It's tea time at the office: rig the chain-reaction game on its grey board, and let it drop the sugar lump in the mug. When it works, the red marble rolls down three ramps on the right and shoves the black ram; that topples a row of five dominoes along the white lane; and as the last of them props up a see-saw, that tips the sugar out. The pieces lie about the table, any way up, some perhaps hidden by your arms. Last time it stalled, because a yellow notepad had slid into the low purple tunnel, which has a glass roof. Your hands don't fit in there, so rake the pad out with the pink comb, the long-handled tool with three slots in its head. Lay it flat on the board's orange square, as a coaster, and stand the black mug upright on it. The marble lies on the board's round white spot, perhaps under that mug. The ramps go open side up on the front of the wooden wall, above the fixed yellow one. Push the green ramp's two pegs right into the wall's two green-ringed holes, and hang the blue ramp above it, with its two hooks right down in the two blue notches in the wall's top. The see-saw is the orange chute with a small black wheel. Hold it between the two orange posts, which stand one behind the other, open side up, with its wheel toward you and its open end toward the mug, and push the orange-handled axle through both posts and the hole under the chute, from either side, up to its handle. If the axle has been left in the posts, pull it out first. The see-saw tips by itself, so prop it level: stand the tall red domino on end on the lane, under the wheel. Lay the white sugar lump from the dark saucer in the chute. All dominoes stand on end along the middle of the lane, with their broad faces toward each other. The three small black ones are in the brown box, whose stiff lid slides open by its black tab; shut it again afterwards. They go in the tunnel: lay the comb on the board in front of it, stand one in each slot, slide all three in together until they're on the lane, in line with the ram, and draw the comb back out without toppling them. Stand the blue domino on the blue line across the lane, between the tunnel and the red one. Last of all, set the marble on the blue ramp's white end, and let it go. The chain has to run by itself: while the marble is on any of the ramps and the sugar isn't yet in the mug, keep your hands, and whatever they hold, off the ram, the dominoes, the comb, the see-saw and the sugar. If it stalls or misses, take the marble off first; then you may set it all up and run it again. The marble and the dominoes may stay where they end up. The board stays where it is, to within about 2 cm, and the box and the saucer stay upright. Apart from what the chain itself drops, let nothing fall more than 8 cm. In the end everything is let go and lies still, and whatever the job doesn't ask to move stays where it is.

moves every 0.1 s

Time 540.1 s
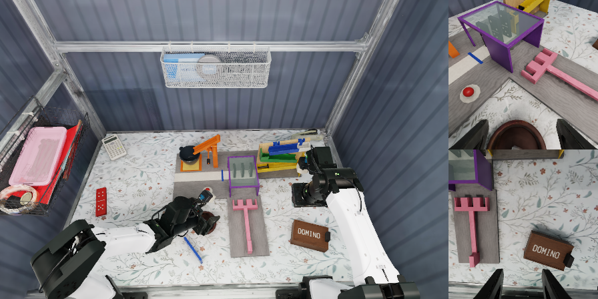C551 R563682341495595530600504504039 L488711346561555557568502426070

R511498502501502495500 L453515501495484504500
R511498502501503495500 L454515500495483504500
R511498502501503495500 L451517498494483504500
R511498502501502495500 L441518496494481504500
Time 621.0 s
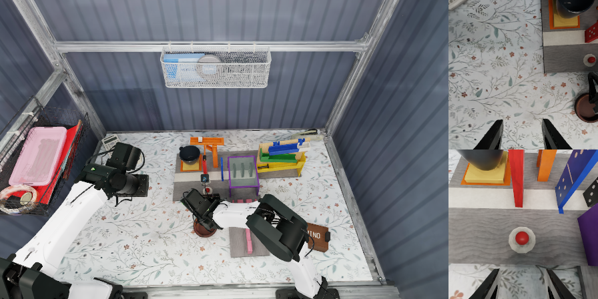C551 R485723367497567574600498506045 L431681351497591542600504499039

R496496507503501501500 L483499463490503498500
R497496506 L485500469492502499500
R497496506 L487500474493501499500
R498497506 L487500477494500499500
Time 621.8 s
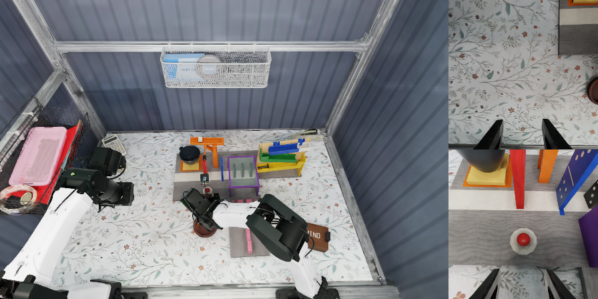C551 R484723368496566575600499506045 L421681343497594533600503501039

R498497505 L494497484497500499500
R499498504 L494497485497500499500
R499498504 L497497487
R499498504 L499496488
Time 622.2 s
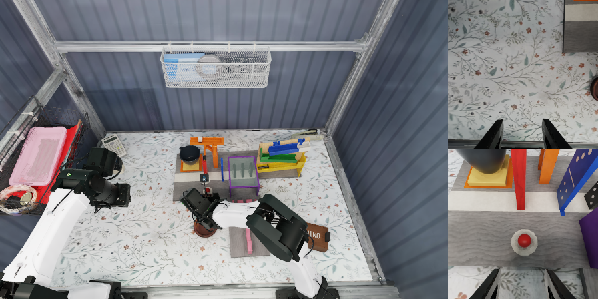C551 R484723368496566575600499506045 L419682342496595531600503501039

R499498504 L501496489
R499498504 L501496489
R499498504 L501496490
R500499504 L501496490
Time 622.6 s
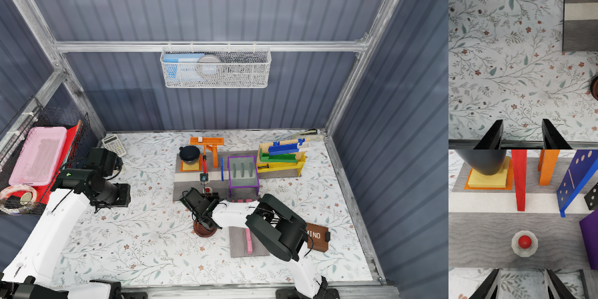C551 R484722368496566575600499505045 L419682342496595531600503501039

R500499502 L501496490
L501496490
L501496490
L501497491
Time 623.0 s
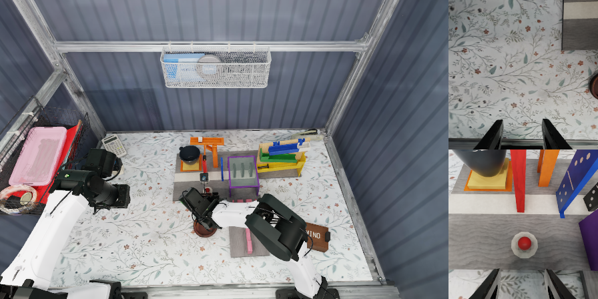C551 R484722369497565576600499505044 L419681341497595531600503501039

L501498494
L501500497
hold
hold
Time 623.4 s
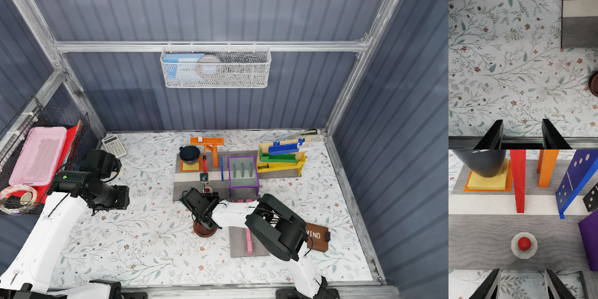C551 R484722369497565576600499505044 L419680339497595530600502501039

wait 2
R500505508
R500509515
R500511517
R500510515
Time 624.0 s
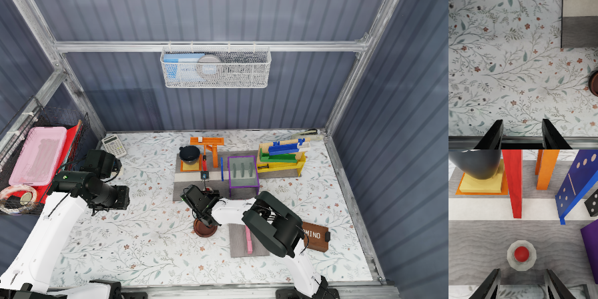C551 R485725373499564577600498503044 L419680339498595530600502501039

R497508511500498502500
R494506509500498503500
R494505507499498503500
R495506506
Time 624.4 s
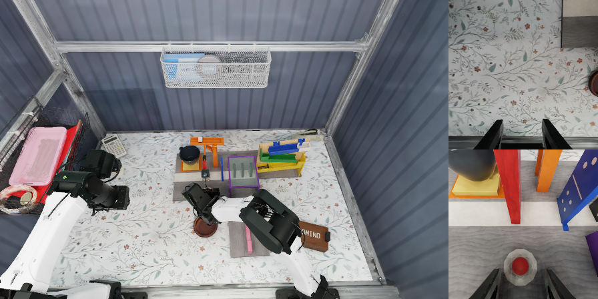C551 R485727376499564577600498503044 L419680339498595530600502501039

R496506505
R497508505499499501500
R497508504
R497506502
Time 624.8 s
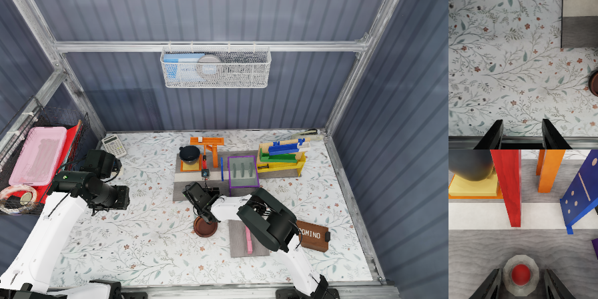C551 R485729378499564577600498503044 L419680339498595530600502501039

R498503500
R498501500
R498501500
R498501499
R498501499
R498501499
R498501499
R498501499
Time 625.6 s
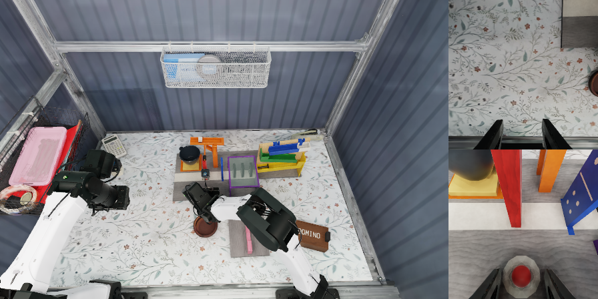C551 R485729378499564577600498503044 L419680339498595530600502501039

hold
hold
hold
hold
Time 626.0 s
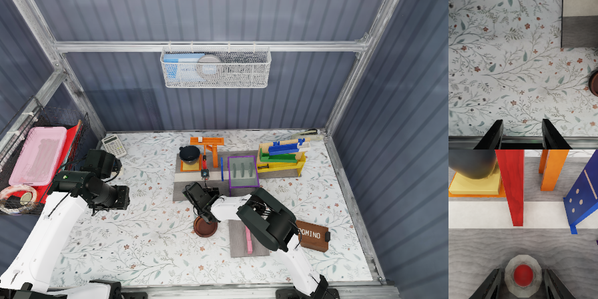C551 R484729378498564577600499504044 L419681339498595530600502501039

hold
hold
R501500500500500500495
R501500500500500500495
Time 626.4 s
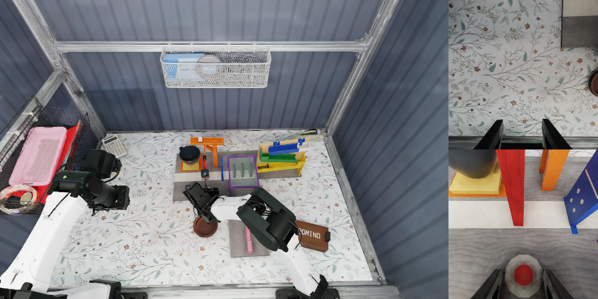C551 R484729378497564576600499504041 L419681339498595530600502501039

R501499500500500500494
R501500500500500500494
R500499500500500500494
R500499500500500500494
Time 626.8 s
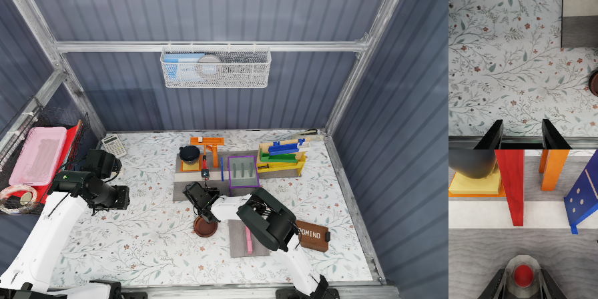C551 R484729378497565576600499504033 L419681339498595530600502501039

R501499500500500500494
R501499500500500500494
R501499500500500500494
R500499500500500500494
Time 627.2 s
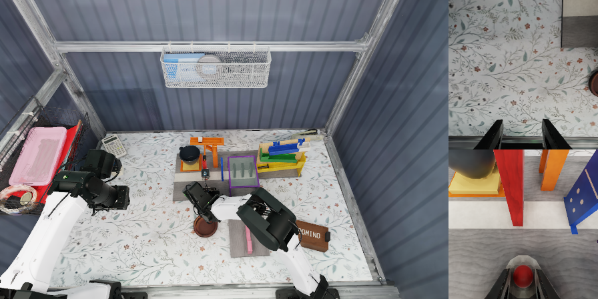C551 R484729378497565576600500504024 L419681339498595530600502501039

R500499500500500500494
R500499499500500500494
R500499499500500500494
R500499499500500500494
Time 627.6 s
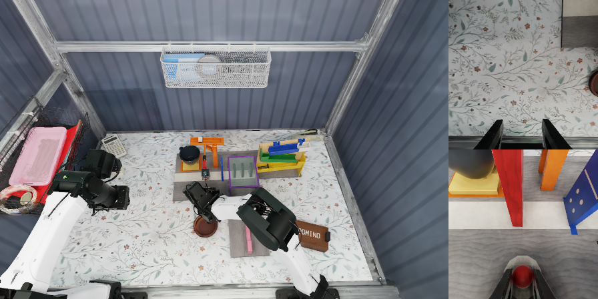C551 R484729378497565576600500504020 L419681339498595530600502501039

R500499499500500500495
R500499499500500500507
R502487497499500499500
R504474495498499498500
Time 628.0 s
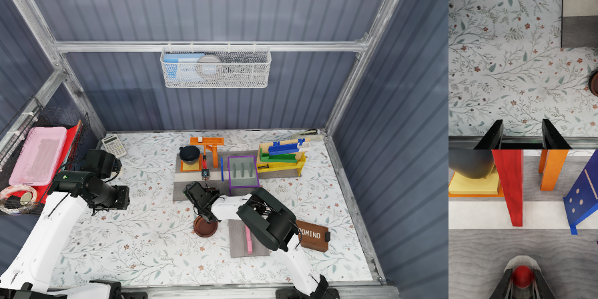C551 R484729378498565576600499504019 L419681339498595530600502501039

R508460496498498498500
R510448498
R525444502499498499500
R541449503498499498500
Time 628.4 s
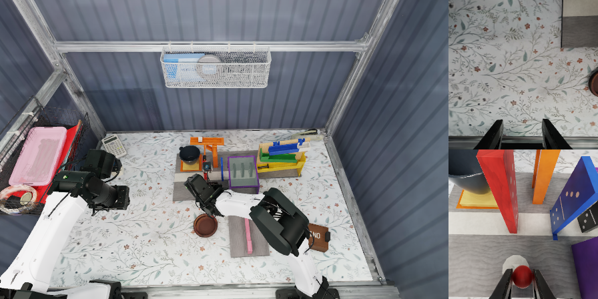C551 R487719378497566575600499505019 L419681339498595530600502501039

R551452504497499496500
R554457502496499496500
R547453504497498497500
R543448505498497499500
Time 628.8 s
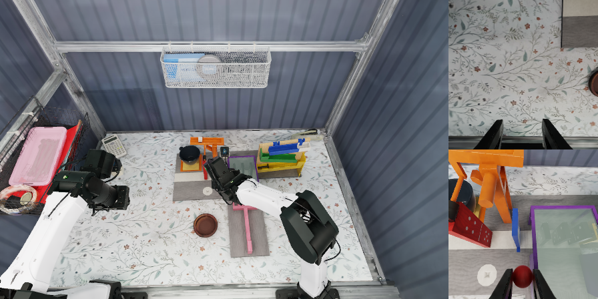C551 R505701382499567574600499503019 L419681339498595530600502501039

R545449506498496499500
R546449507498496499500
R548451508499496499500
R548454508499496499500
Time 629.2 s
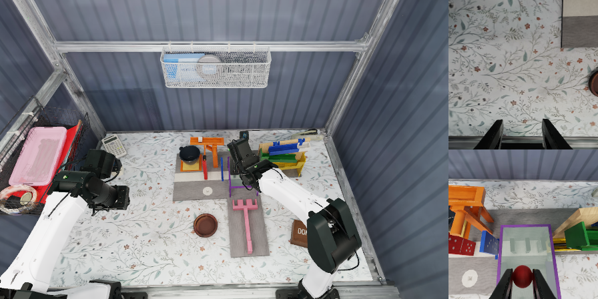C551 R521686387499567574600499502019 L419681339498595530600502501039

R543463506499495499500
R538469506499495499500
R533473504500495500500
R532476505500495500500
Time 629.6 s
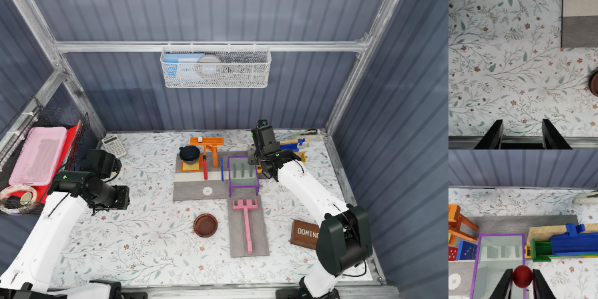C551 R536679391500568573600499502019 L419681339498595530600502501039

R535476506501496500500
R535476507502496501500
R535483509501496500500
R534491510500496500500
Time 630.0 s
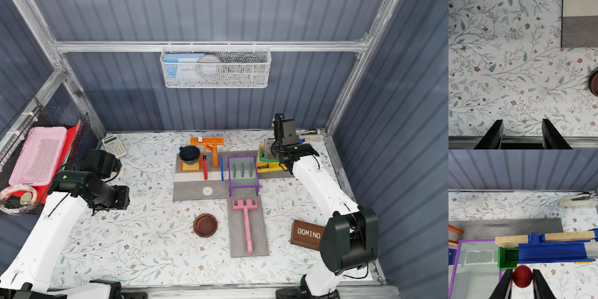C551 R548676394501569572600499500019 L419681339498595530600502501039

R533497512499496500500
R521500509499496500500
R520500512501495500500
R523498515503495500500
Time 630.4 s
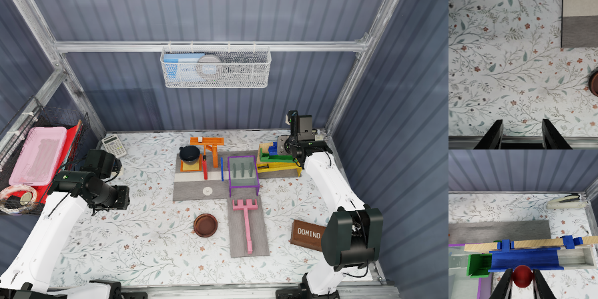C551 R561676397501570572600498500019 L419681339498595530600502501039

R526493519505496501500
R525490520506497501500
R519491515506497500500
R513494509505497500500
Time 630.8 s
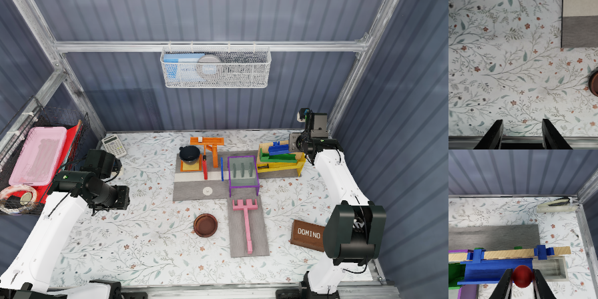C551 R571676400502568573600498499019 L419681339498595530600502501039

R510496506505497500500
R509498504504497501500
R509501503503498501500
R507502501502498500500
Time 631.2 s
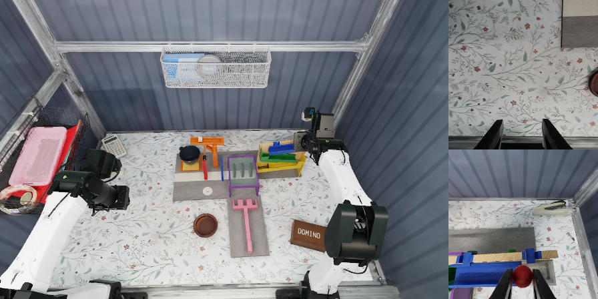C551 R575676401501567574600499499019 L419681339498595530600502501039

R505502501502498500500
R505502501502498500500
R506502501
R504501501
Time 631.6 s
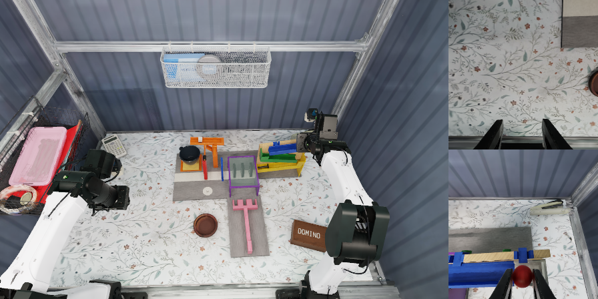C551 R578676401502567574600498499019 L419681339498595530600502501039

R501500501502498501500
R498500501502498501500
R497500501
R497500501
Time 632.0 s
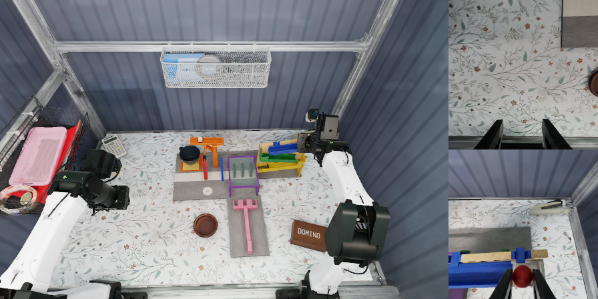C551 R578677401501566575600499499019 L419681339498595530600502501039

R498499501
R498499501
R498499501
R498499501
R498499501
R498499501
R498499500
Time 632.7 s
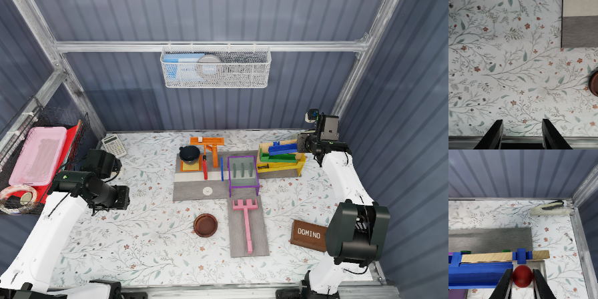C551 R578677401500566575600499500019 L419681339498595530600502501039

R499498500
R499498500
R499498500
R499498500
R502502500502499500500
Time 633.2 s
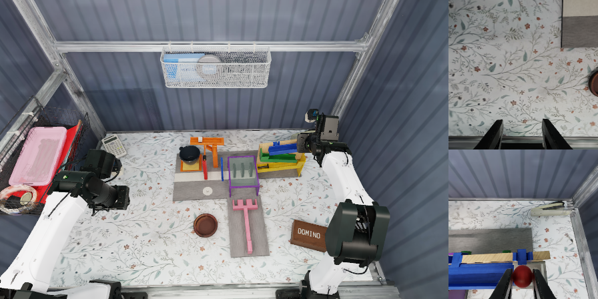C551 R578677402500566575600499501019 L419681339498595530600502501039

R504506500504499500500
R504507500504499500500
R503502501504500500500
R500495503505499500500
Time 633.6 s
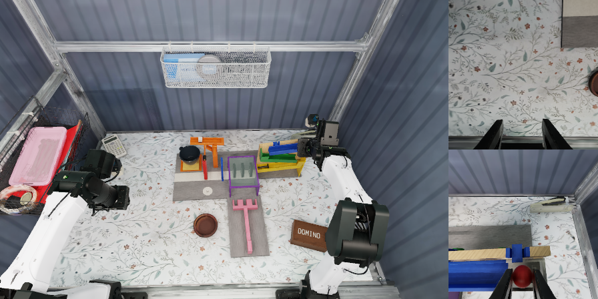C551 R579682401500566575600500501019 L419681339498595530600502501039

R499493503505499500500
R499497501503500500500
R499499499
R499500498
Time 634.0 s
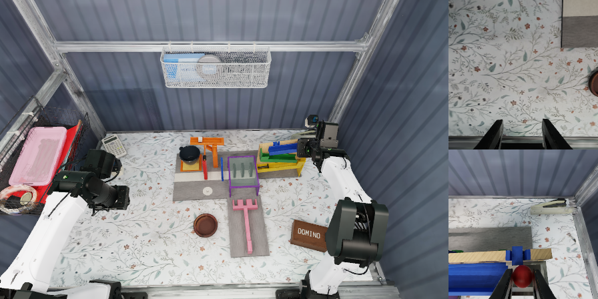C551 R579683402499564577600500501019 L419681339498595530600502501039

R499499498
R499499498
R499499498
R499499498
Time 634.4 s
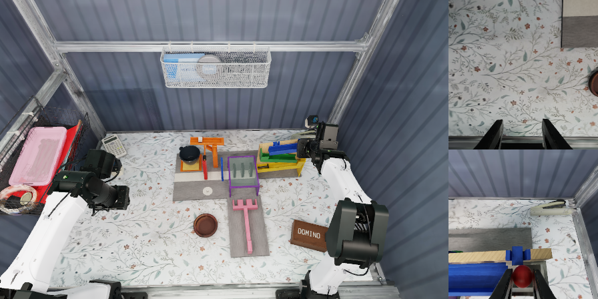C551 R579683402499563578600500501019 L419681339498595530600502501039

R499499498
R499499498
hold
hold
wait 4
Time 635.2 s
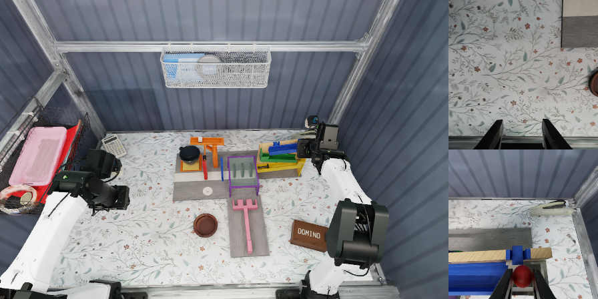C551 R579683401499563578600499501019 L419681339498595530600502501039

R501499499499500500514
R501499499499500500508
hold
hold
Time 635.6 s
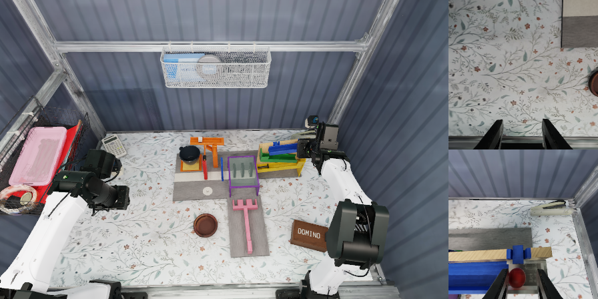C551 R579683401499563578600500501028 L419681339498595530600502501039

hold
hold
hold
R502486490496501499500
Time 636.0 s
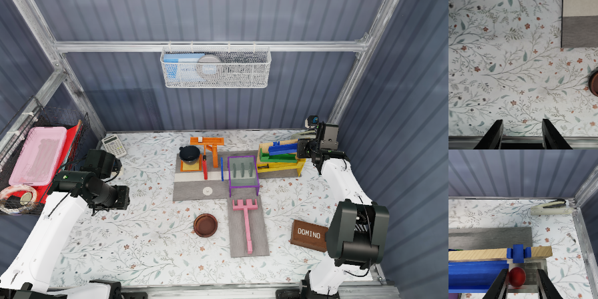C551 R579683401499564577600500501028 L419681339498595530600502501039

R505473480494503497500
R500474468490502497500
R494479459487501498500
R490493456484500498500
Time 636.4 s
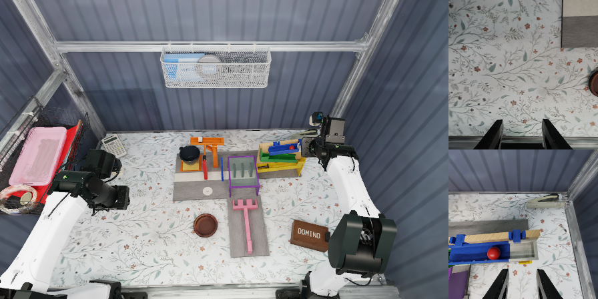C551 R579674392502570572600498499028 L419681339498595530600502501039

R488505454481499499507
R488509452479500500507
R490507451480501501505
R490503451481501501505
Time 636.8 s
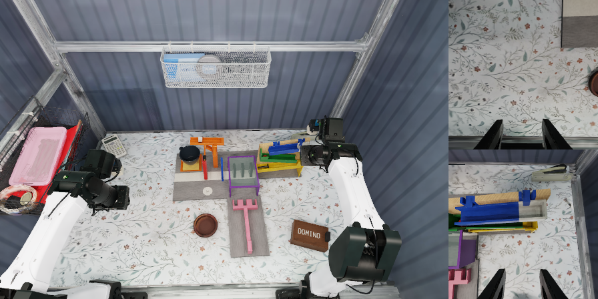C551 R576675379502582557600498500036 L419681339498595530600502501039

R489502453482500501505
R490503458483500501500
R491504465485500501500
R493505471487500501500
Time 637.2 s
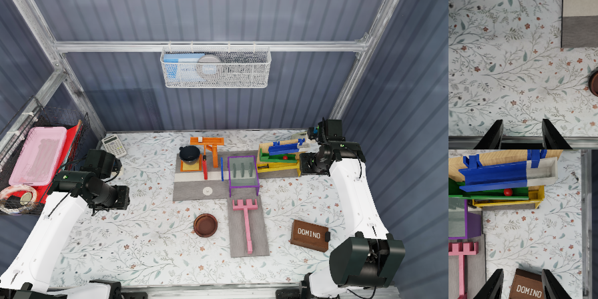C551 R573675367500590544600499501039 L419681339498595530600502501039

R494505476490500500500
R495503480492500500500
R495502484494500500500
R496502487495500500500
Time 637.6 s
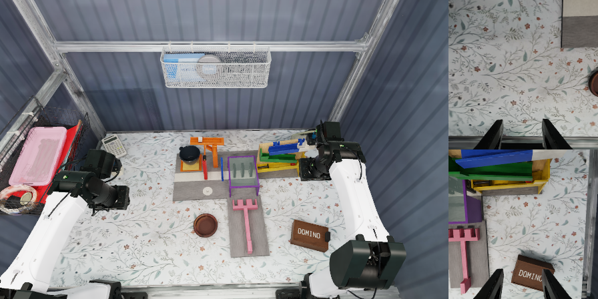C551 R572676361500593536600500501039 L419681339498595530600502501039

R496502489496500500500
R496501490496499500500
R496501490496499500500
R497502492497499500500
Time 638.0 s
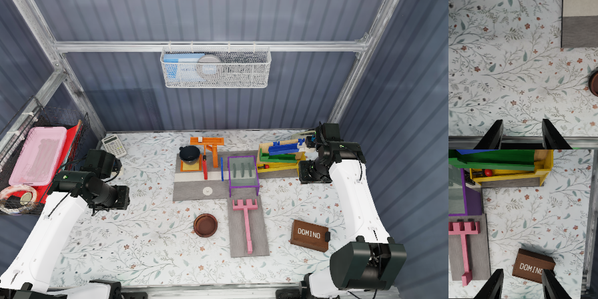C551 R571677358500595532600500501039 L419681339498595530600502501039

R497501495
R497500498
R498500499
R498501499
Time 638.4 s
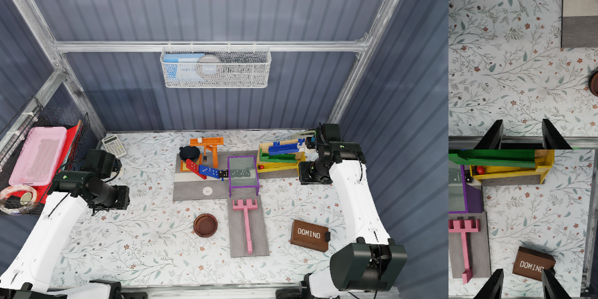C551 R571677357500595531600500501039 L419681339498595530600502501039

R498501500
R498501500
R498501500
R498501500
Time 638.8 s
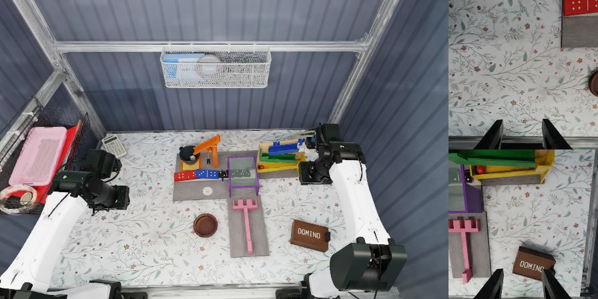C551 R571677357500595531600500501039 L419681339498595530600502501039

R498501500
R498501500
R498501500
hold
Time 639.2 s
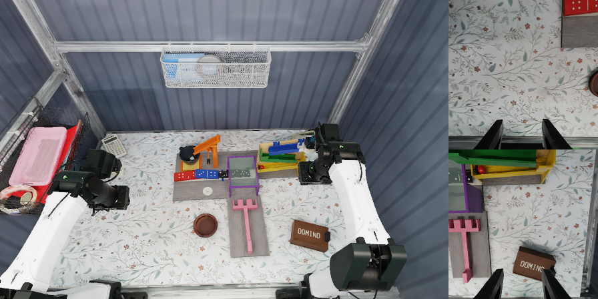C551 R571677357500595531600500502039 L419681339498595530600502501039

hold
hold
hold
hold
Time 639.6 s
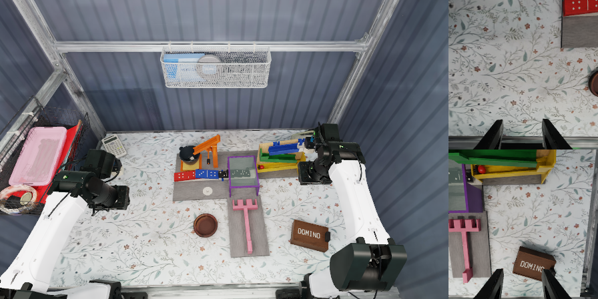C551 R570677357500595531600500502039 L419681339498595530600502501039

hold
hold
hold
hold
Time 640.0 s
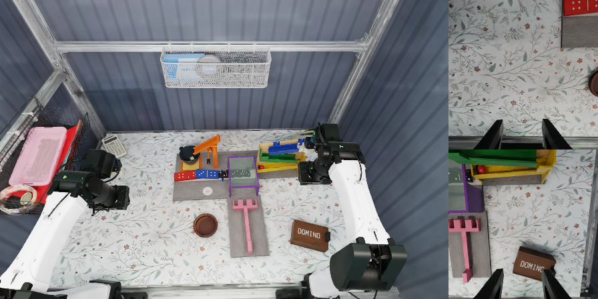C551 R570677357500595531600500502039 L419681339498595530600502501039

hold
hold
hold
hold
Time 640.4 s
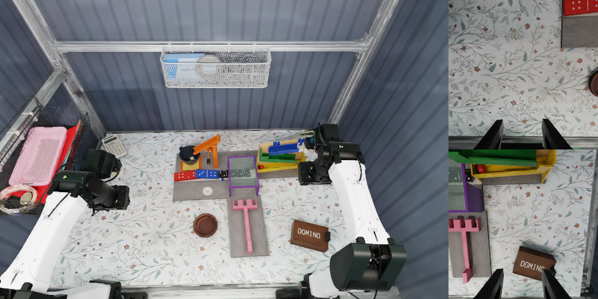C551 R570677357500595531600500502039 L419681339498595530600502501039

done
